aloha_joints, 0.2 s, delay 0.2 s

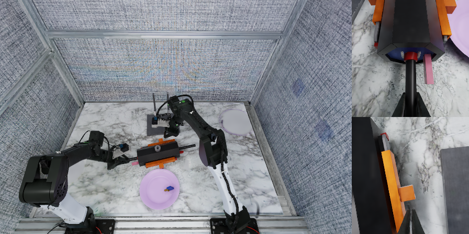R joints 27 143 136 -75 -29 -61, 422 -4 83, -11 48 -87, 99 2 -11, 5. L joints 1 95 47 -30 43 72, 295 193 48, 17 -69 -71, -97 -24 0, 14. Camera -126 -51 887, 65 -1 -76, -1 -100 1
[0.011, 1.657, 0.823, -0.527, 0.755, 1.255, 0.14, 0.470, 2.502, 2.375, -1.310, -0.505, -1.060, 0.05]

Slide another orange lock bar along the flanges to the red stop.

[0.011, 1.657, 0.823, -0.527, 0.755, 1.255, 0.00, 0.464, 2.493, 2.280, -1.240, -0.514, -1.071, 0.04]
